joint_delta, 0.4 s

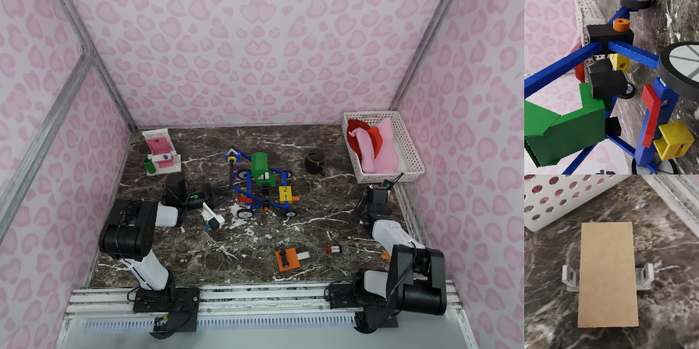R joints -9 69 24 -3 18 18, 286 -399 62, 57 -39 -72, -56 -83 1, 63. L joints -6 97 31 38 64 116, 318 118 115, 29 -93 -21, -6 20 -98, 0. Camera -178 11 986, 55 -1 -83, -2 -100 0

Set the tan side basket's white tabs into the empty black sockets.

R483569503585477478501
